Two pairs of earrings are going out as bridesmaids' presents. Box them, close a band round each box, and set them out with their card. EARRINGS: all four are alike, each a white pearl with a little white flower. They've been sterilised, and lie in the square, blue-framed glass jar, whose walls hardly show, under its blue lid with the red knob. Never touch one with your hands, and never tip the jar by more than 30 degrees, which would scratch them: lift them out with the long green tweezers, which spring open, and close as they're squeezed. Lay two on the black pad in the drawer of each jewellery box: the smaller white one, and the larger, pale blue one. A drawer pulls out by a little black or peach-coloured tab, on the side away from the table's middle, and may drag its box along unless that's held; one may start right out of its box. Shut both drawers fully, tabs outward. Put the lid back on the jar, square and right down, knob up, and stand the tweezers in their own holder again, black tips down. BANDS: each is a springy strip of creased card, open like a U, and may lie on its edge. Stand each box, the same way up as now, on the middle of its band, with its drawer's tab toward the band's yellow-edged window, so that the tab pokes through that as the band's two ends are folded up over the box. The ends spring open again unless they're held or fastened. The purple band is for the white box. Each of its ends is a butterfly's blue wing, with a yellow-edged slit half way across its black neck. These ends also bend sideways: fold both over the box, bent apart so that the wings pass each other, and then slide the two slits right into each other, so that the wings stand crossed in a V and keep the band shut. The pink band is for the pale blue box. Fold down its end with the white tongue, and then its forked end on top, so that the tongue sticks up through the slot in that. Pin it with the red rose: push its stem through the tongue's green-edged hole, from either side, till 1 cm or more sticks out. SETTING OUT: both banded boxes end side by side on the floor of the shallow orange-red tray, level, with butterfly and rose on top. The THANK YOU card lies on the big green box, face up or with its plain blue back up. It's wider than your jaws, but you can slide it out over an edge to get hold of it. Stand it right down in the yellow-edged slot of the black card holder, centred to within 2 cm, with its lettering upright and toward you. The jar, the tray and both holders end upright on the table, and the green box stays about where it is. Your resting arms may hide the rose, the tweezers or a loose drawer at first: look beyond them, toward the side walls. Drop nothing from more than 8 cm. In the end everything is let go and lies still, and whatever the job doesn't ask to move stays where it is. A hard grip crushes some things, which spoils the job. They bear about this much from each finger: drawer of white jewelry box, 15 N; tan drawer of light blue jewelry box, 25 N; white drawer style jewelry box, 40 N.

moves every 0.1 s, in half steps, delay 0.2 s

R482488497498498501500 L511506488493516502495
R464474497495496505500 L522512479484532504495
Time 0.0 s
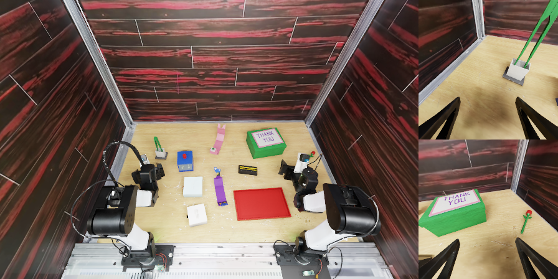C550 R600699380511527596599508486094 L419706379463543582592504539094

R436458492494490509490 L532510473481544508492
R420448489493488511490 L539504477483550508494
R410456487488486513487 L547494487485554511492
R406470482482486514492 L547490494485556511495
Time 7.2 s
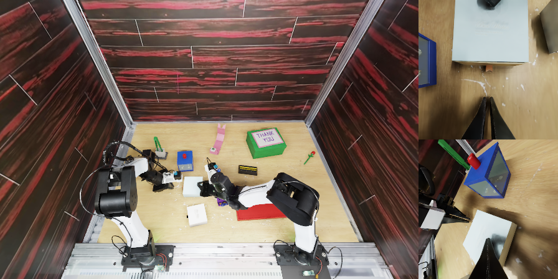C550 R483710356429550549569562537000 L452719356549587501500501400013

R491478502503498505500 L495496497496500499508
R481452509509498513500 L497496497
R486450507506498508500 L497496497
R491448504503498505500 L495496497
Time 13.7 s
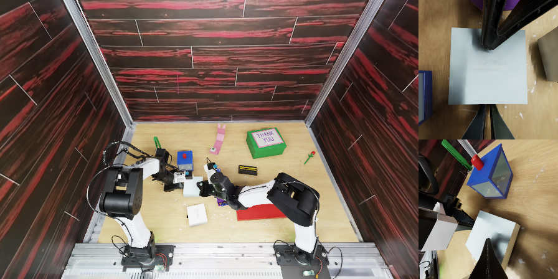C550 R482709356428549549569562538000 L465719356549587499500499400009

R506516493495498495500
R503512495497498497500
R499508498499498502500
R513534491494498492500
R527560482486500482500
R538580475482500475500 L492500500
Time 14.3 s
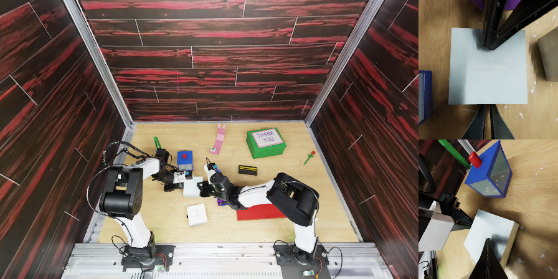C550 R482710356428550549569562538000 L465719356549587499500499400009

R548600467478500467500 L485500500
R548602467478500467500 L476500498
R550604466476500467500 L468500498
R552606466476500465500 L459500498
R553608464476500465500 L457500497
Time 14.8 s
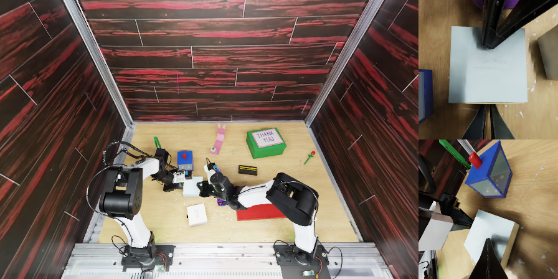C550 R482710356428550549569562538000 L462719356549587499500499400009

R553608464474500464500 L457500499
R555610463474500464500 L457500499
R556614461475500462500 L457500499
R558616461473500462500 L459500500
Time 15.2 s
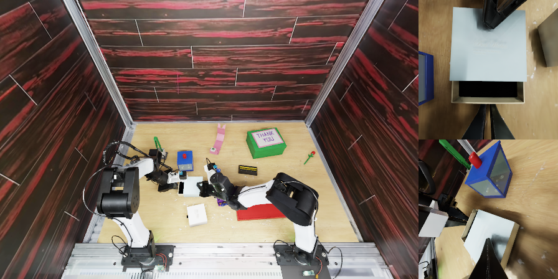C550 R482710356428550549569562538000 L456719356549587500501500400009

R560618460473500460500 L471502499
R561620458471500459500 L484504500
R535562478485500478500 L494504500499504498515
R507504496497498495500 L494504500499504498515
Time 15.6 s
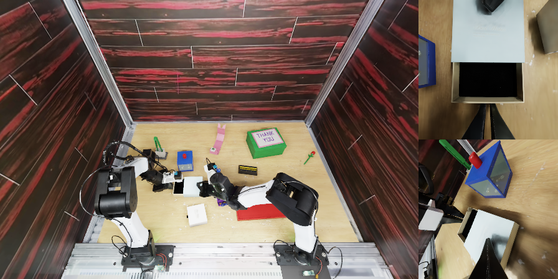C550 R482710356428550549569562538000 L452718356548587501500501400012

R495476503503498505500 L494506498497502497510
R487452509509498513500 L495506497
R490450506506498508500 L497508497495500497500
R497448503503498505500 L497508497495500497500
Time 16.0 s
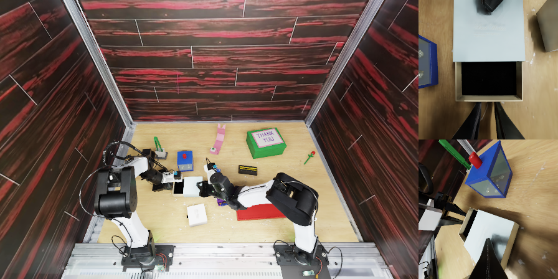C550 R482709356428549549569562538000 L452718356548587501499502400024

R500442500 L497508497495500497500
R505438497 L497508497495500497500
R502444499 L497508497495500497500
R502458499 L497508497495500497500
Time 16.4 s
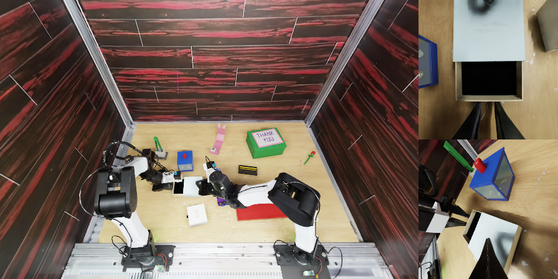C550 R481705357428549549568562538000 L452718356548587501499502400024

R507490496500498500500 L497506495495500497500
R510512494499498498500 L502504494495500497500
R510510494 L503502495
R510508494 L505500497
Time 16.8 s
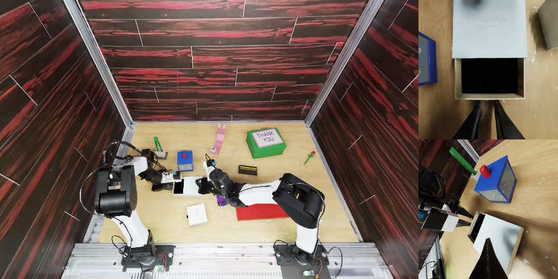C550 R481704357428549549568562538000 L451719356549587500499500400024

R510508494 L505500497
R510508494 L505500497
R510508494 L505500497
R510508494 L503500497
R507506496 L505500497
R505500497
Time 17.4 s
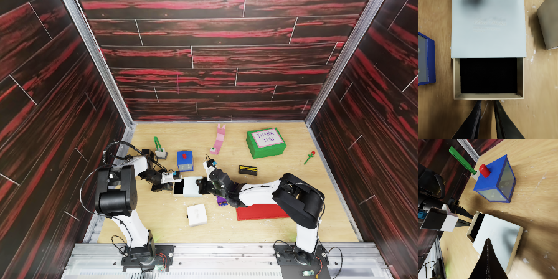C550 R482705356429550549569562538000 L451719356549587500499500400024

R500494500
R500494500
R500494500
R500494500
R500494500
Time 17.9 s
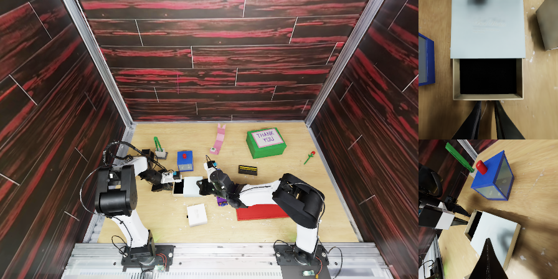C550 R482705356429550549569562538000 L451719356549587499499500400024

R500494500
R500494500
R501494498
R501494498
R497450497501502502500 L485474502502500501500
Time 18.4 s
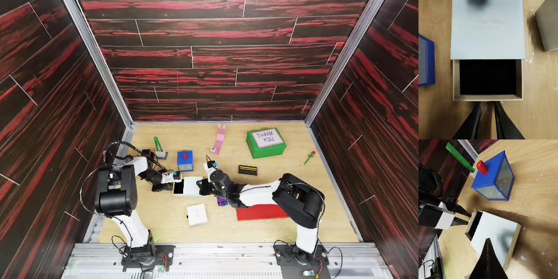C550 R482706356428550549569562538000 L451719356550587499499500400024

R495404495503502505500 L470446505506500502500
R496374468501510504500 L482416489506498502500
R492356442499516504500 L504396470505498503500
R504406406494526498500 L543412431503494505500
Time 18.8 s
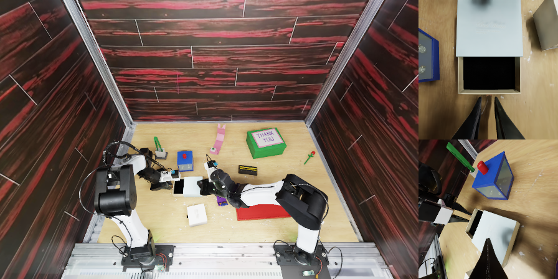C550 R483698355429550549569562538000 L448714357550587500501500400024

R523470388488534491500 L566440406498488506500
R540516409487538486500 L575480381495482505500
R552534435489540485500 L567500377490476506500
R551534454495540495500 L553516386495470505500
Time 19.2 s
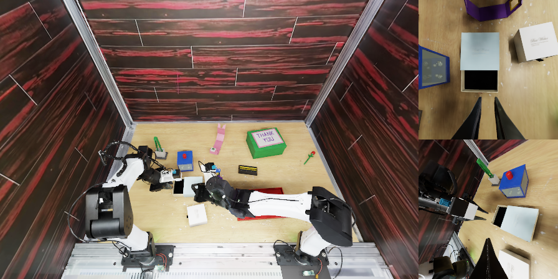C550 R480685335430549552569564534000 L458702344550587503501503400024

R545524456501540504500 L544522396501466502500
R540552457505534505500 L531536415502466501500
R534576464505530503500 L521544437502466499500
R526580488505526503500 L509558475502472501500
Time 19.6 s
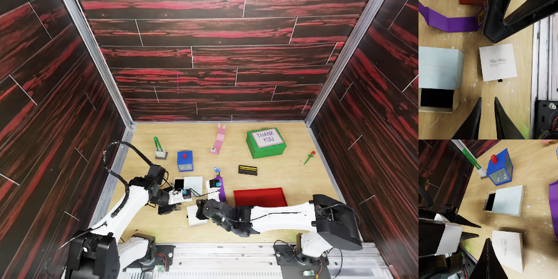C550 R486694323440552560576561523000 L468706320550587504511498401024

R515578504505522503500 L500568500503478503500
R507540512504516507500 L498546522508484502500
R501506511504512509500 L499524529512490503500
R498488508504510509500 L500504531516492502500
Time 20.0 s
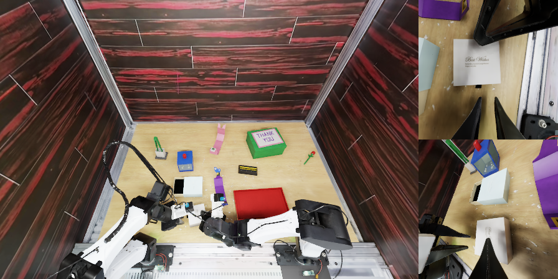C550 R489707322445553564578559518000 L469715314549587503519493402024

R500490506503508505500 L499502527516494502500
R503496505503508503500 L498502522514496502500
R505498505502508501500 L497502518512496503500
R505498503502508501500 L496504515512498503500
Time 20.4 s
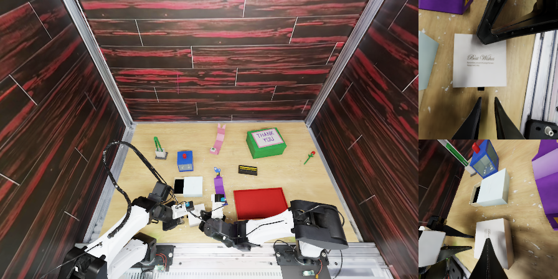C550 R488706322444551565577562518000 L469715316549587505520494402024

R505500503502506499500 L496504515512498503500
R505500503502506499500 L496504515512498503500
R505500503502506499500 L496504515512498503500
R505500503502506499500 L496504515512498503500
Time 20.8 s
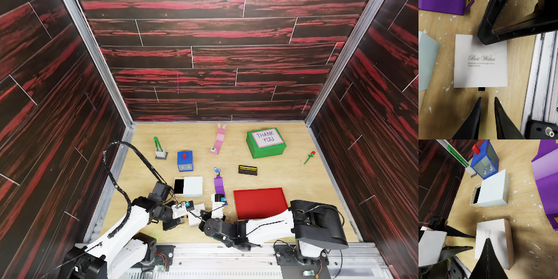C550 R488706322444550566576562518000 L469715316549587505521494402024

R505500503502506499500 L496504515512498503500
R505500503502506499500 L496504515512498503500
R503502503 L496502514510498503500
R504502501 L497502510508498502500
R502504501 L500500506
hold
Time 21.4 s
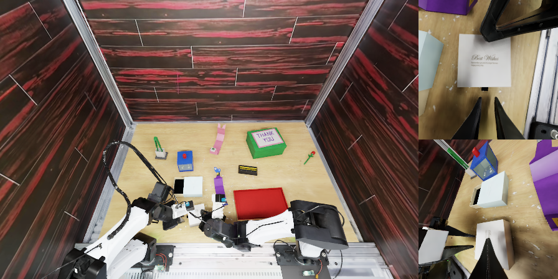C550 R488705323445549567576562517000 L468715317549587509521498402024

hold
R502504501
R502504501
R502508501 L501512502
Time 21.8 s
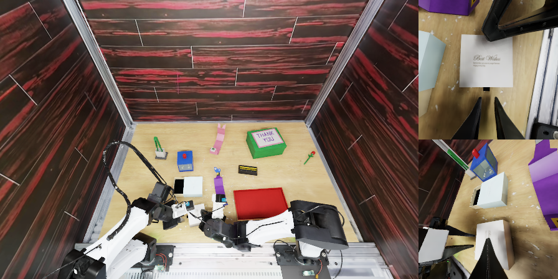C550 R489705323445549568576563517000 L468715318548587510522499402024

R502512501 L505524505500502500500
R502514501 L509526506
R501516502 L512520509
R503518505498500499500 L516512510
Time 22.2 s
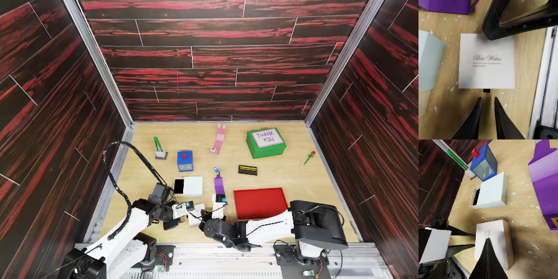C550 R489706323445550568577562516000 L469718318548587509521498402024

R502520509496498499500 L515504512
R504520509497498497500 L516502510
R503522505499494496500 L514504508
R505518505499496496500 L511504507
